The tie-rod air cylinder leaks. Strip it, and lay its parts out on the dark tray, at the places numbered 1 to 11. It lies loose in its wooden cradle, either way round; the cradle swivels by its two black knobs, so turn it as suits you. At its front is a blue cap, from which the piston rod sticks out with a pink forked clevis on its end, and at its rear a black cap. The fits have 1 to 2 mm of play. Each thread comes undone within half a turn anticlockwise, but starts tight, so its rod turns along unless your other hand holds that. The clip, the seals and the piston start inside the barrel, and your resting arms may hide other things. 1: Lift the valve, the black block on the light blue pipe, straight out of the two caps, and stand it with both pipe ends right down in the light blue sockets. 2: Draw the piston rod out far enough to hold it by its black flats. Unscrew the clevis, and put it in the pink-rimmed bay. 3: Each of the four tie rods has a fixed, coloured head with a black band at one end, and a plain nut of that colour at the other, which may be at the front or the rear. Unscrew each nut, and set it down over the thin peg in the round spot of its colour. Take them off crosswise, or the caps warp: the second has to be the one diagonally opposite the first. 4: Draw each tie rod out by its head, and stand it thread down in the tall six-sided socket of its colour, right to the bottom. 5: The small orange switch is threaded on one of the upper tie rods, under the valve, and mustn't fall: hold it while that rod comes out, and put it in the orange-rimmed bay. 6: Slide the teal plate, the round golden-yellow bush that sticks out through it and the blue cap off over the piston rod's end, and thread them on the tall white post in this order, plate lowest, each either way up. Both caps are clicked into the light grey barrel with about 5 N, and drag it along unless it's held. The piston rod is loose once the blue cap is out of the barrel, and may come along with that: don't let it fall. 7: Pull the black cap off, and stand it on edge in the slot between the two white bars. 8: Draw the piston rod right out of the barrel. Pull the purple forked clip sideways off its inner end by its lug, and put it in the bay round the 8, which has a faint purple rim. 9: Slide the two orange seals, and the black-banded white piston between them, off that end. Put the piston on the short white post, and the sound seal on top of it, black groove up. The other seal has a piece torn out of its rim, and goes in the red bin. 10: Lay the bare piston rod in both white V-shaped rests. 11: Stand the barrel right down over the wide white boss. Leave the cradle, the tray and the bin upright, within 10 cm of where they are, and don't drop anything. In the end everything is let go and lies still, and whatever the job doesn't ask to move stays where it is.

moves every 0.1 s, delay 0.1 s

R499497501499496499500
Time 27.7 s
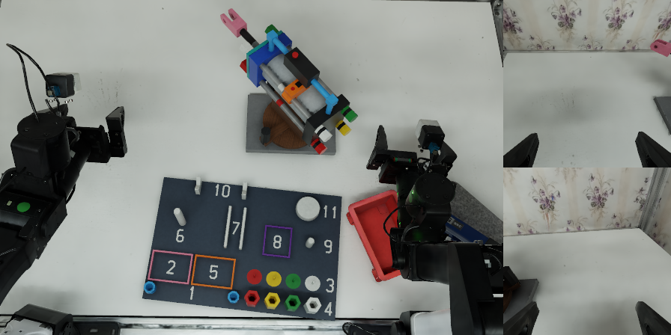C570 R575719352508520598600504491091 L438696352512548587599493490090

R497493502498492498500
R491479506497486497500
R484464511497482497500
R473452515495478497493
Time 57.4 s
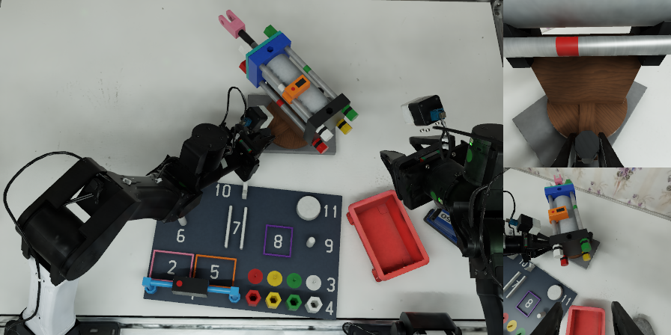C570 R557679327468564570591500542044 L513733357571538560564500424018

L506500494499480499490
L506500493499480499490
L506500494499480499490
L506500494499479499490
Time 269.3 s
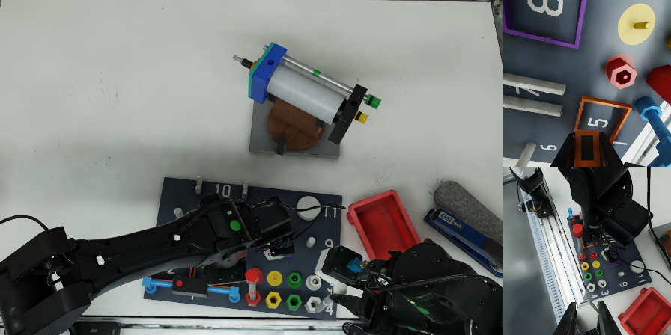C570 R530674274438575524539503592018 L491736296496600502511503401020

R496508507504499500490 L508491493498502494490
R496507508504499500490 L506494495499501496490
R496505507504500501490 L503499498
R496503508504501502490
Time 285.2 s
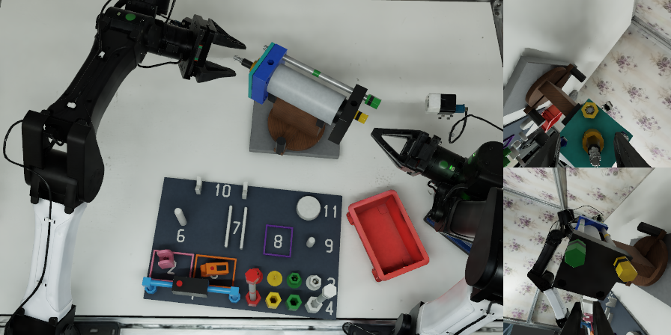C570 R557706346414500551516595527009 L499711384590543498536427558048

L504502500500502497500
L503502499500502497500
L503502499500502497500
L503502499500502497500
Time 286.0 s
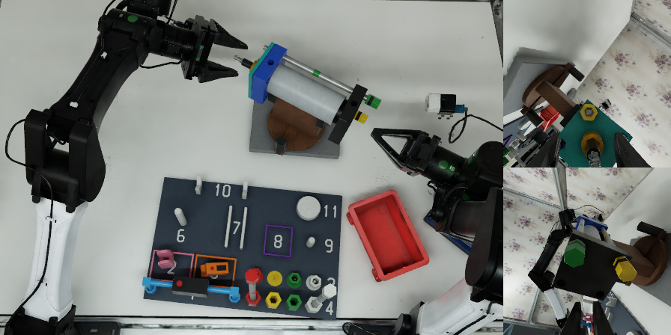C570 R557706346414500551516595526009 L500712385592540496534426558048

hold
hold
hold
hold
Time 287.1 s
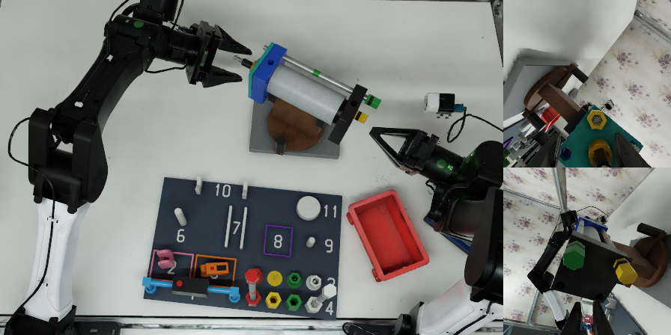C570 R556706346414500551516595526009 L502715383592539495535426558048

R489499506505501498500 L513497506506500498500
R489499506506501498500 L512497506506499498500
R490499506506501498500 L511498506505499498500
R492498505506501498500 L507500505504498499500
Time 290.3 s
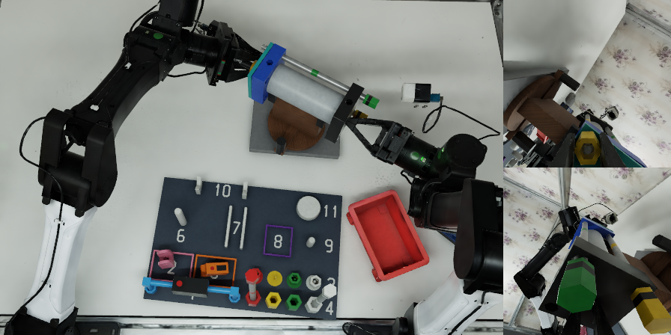C570 R546706351414499551521591537009 L511716384593536498532420551021

R491500503499499500500 L518498483498506498490
R490500503 L518498482498506498490
R488500503 L520498480498507498490
R486500504499498500500 L522497478498508497490
R486500504 L523497478498508497490
R486499504 L523498478498508497490
R487499503 L524497477498509497490
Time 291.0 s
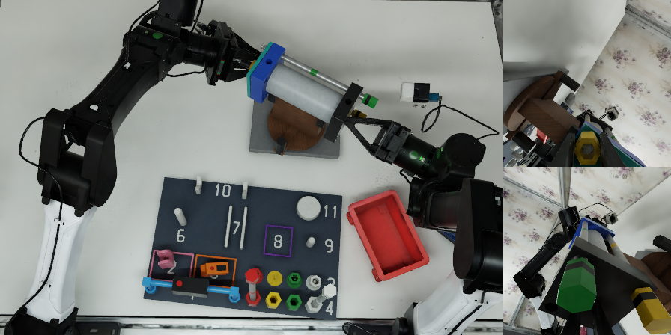C570 R546706351414499551521591537009 L510716385593536498532420551021

R488500503 L524497477498509497490
R488500503 L524497476498509497490
R488499503 L524497476498509497490
R488499503 L524497476498509497490
R488500503 L524497476498509497490
R488500503 L524497476498509497490
R489500504 L520498480498508498490
R490500505499499500500 L515498484498506498490
R490500505 L510498488499505498490
R492500505 L507498491499505498490
R493500505499500500500 L503499494500504499490
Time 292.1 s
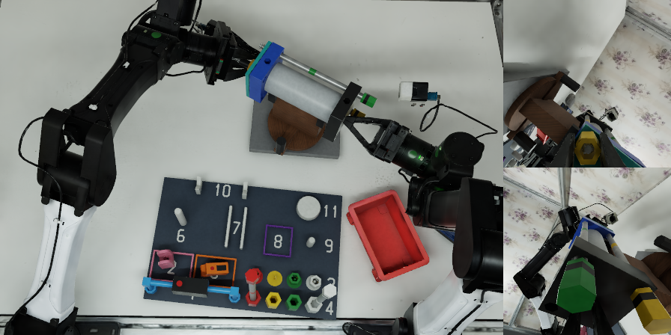C570 R545706351414499551521591537009 L510716385593537499532420551021

R494500505 L499499497500503499490
R495500504 L496499500500502499490
R496501504499501500500 L492499504500500499490
R497501504 L493499503
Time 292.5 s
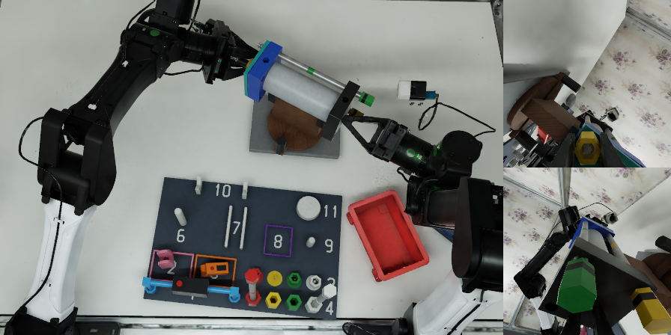C570 R545706352414499551521591537009 L509716386593537498533421551021

R498501505 L496499501
R499501505499502500500 L496500501
R499501505 L497499501
R499501505 L497499501
R499501505 L497499501
R499501505 L497499501
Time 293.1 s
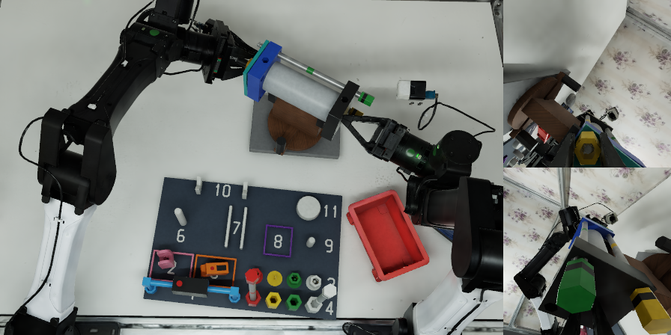C570 R545706352414499551521591536009 L509716386593537498533421551021

R500501504 L498499501
R510501496
R521501488
R527503485500500500539
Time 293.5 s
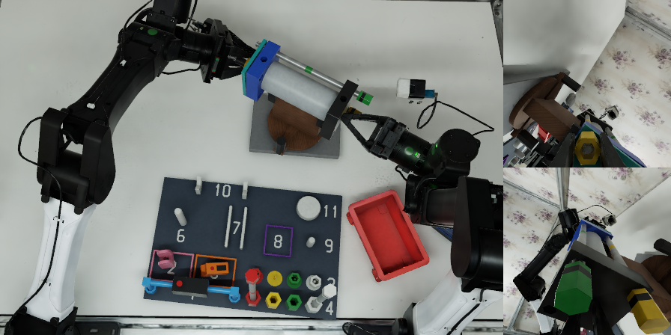C570 R545706353415499553521591535009 L508716386593536498532420551021

R530504482500498500539
R523507486501496499522
R518512490501495499500
R513515494501495499500
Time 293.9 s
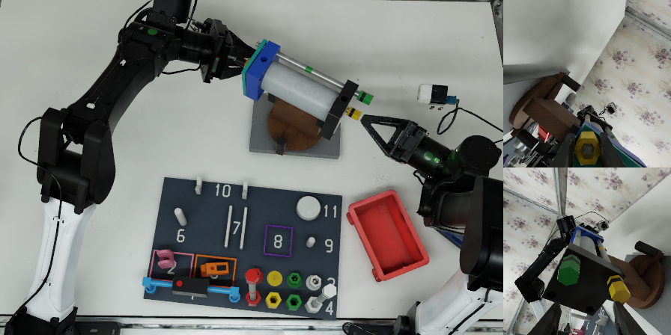C570 R554708352417500556522592533048 L508716386593536498532420551021

R508509494502495499500
R507503495504495499500
R508501495506495498500
R509503496505496498500
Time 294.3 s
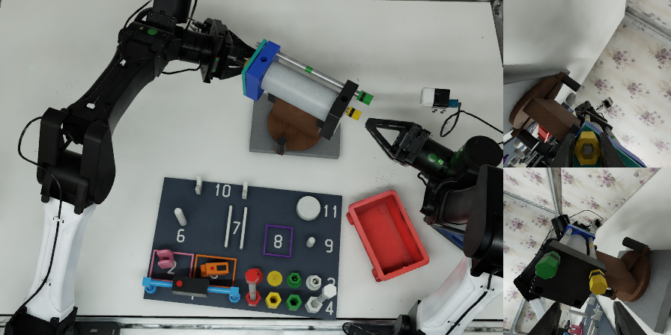C570 R557712353417500555521593531048 L508716386593536498532420551021

R509504495504496499500
R508503494504496499500
R508504494504496499500
R508503494503497499500
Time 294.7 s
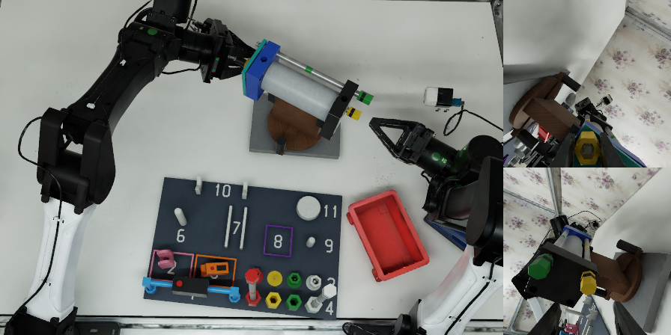C570 R559714354416500555521592533048 L508716386593536498532420551021

R506501494502497499500
R504499493502497499500
R502499492502496499500
R502499492502496499500
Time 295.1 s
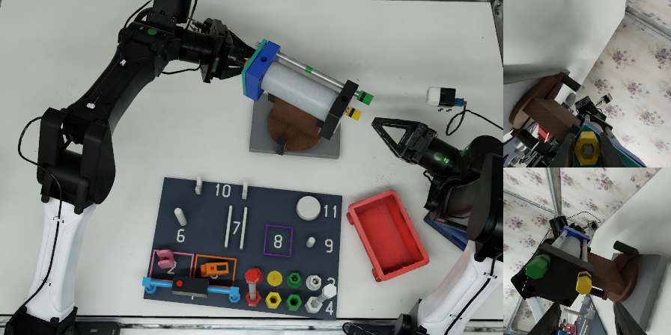C570 R560715354416500555521592533048 L508716386593536498532420551021

R502499492502497499500
R503500492502497499500
R502500493
R501500494
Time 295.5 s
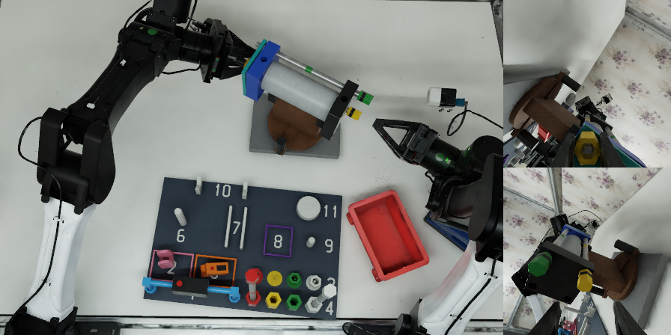C570 R561715354416500554521591535048 L508716386593536498532420551021

R499500496
R499500497
hold
hold
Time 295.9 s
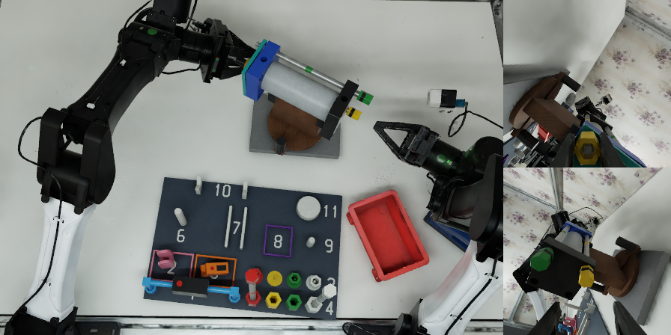C570 R561715353414500552521591536048 L508716386593536498532420551021

hold
hold
hold
R499499502497501502500
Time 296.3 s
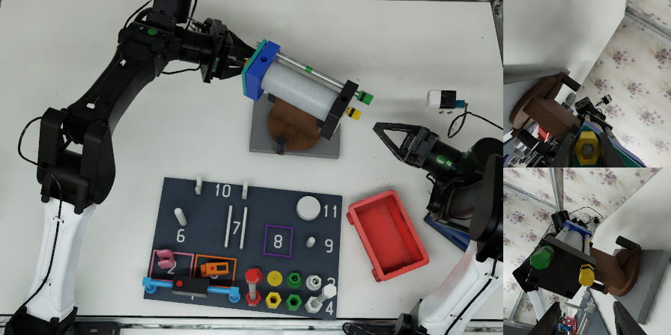C570 R561715352414499552521591536048 L508716386593536498532420551021

R498499502495501503500
R497500503492500504500
R498500503491500505500
R498500503489501506500
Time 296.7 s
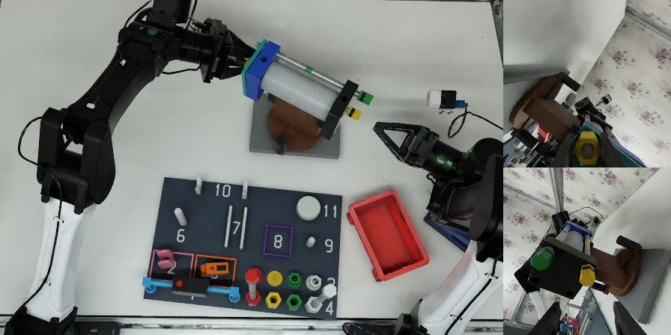C570 R561715352414499552520592534048 L508716386593536498532420551021

R497500503489501506500
R496500504489501506500
R496500504489500506500
R495500504489500506500
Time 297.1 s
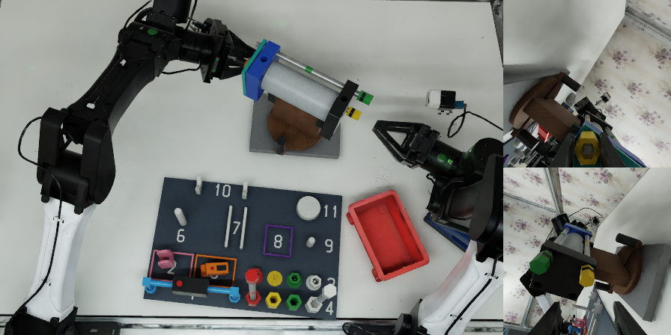C570 R561715353415499552515595527048 L508716386593536498532420551021

R496500504489500506500
R496500504489500506500
R496500505489501506500
R493501507491501504500
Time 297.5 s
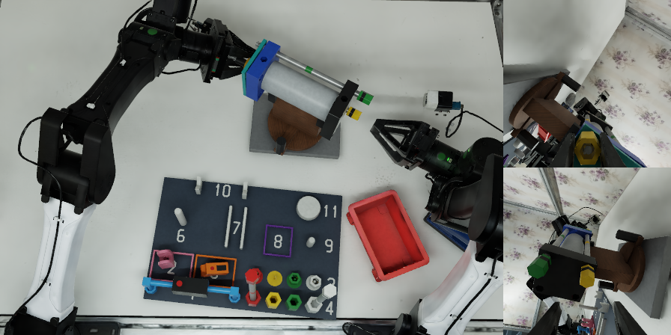C570 R560715353414499552511598519048 L508716386593536498532420551021

R490502508494501503500
R488502509495500502500
R488501510496501502500
R489501512497501502500
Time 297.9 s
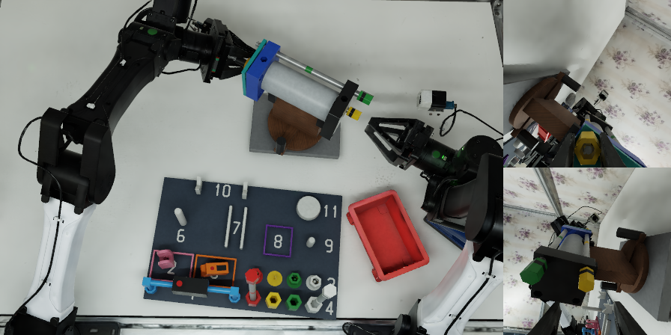C570 R557715353414500551509598515048 L508716386593536498532420551021

R489501513497501502500
R493501511497502501500
R493500510
R493500510
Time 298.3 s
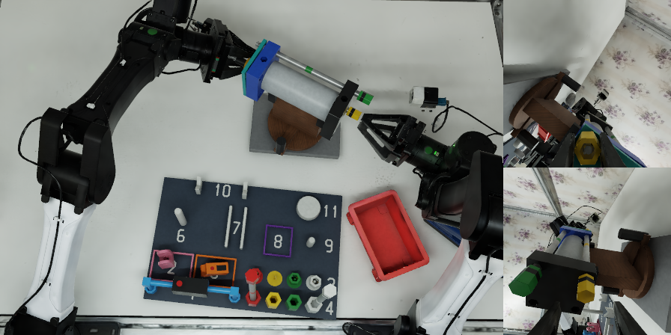C570 R554715355414500551508599514048 L508716386593536498532420551021

R493499510
R492498510
R492497511
R492497510
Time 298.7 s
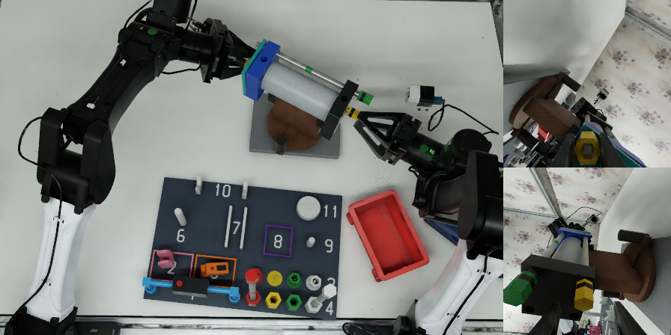C570 R553715356414500552508599513048 L508716386593536498532420551021

R494497509
R497498507
R498498507
R498497506
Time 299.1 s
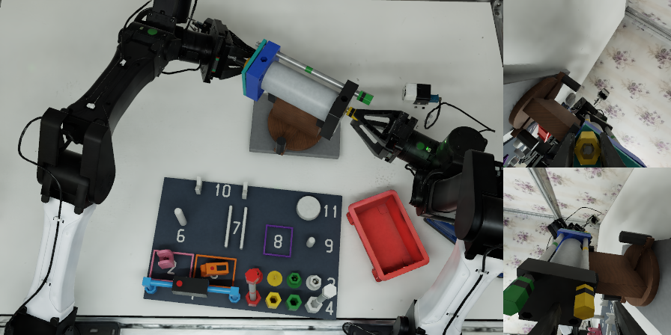C570 R551715357415500552508599513048 L508716386593536498532420551021

R498497506
R498498505
R499498503500500501460
R500499501500500501460
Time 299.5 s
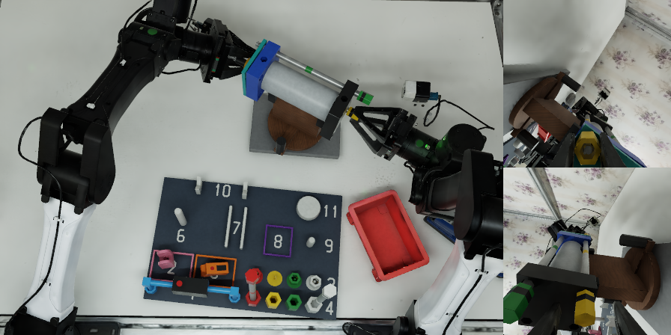C570 R551715359415500553508599512038 L508716386593536498532420551021

R500499500500500501471
R500501500500500500484
R500501500500500500484
R500501500501500500484
